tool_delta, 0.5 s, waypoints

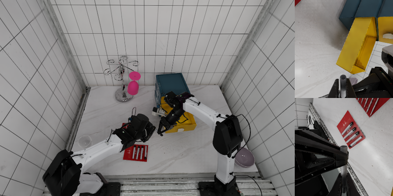R 73 737 379, -58 71 -40, 51 70 50, 9. L 38 737 400, 56 63 53, 45 -77 44, 10. Camera 906, 0 77 64, 100 -1 0

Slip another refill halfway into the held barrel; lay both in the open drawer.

R499497501502500501491 L504497482501500501511
